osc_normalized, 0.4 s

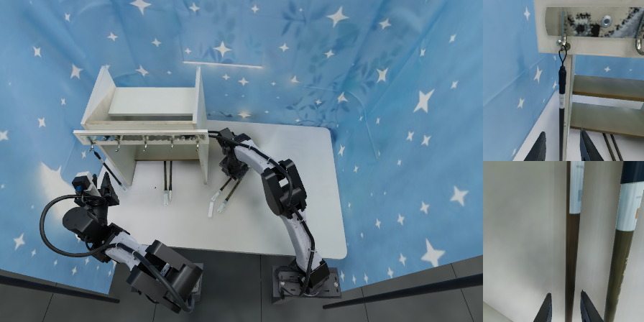R 396 43 15, 6 11 -99, -56 -82 -12, 25. L 251 435 243, 98 21 -1, 21 -98 1, 30. Camera -117 10 947, 53 0 -85, 3 -100 2

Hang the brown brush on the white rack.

[0.001, 0.005, -0.001, -0.010, 0.009, -0.005, 1.00, 0.000, 0.000, 0.000, 0.000, 0.000, 0.000, 0.34]
